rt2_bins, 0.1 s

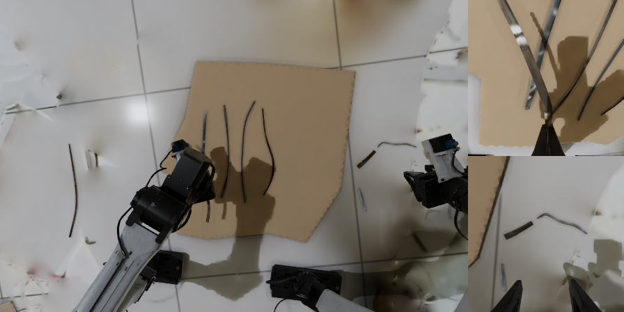R 358 -429 122, 22 11 -97, 41 -91 -1, 49. L 266 85 92, 0 -16 -99, 38 -91 15, 2. Camera 397 -13 746, -8 4 -100, 11 -99 -5

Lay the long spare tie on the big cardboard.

0 128 128 128 128 128 128 123 132 117 128 127 128 124 255
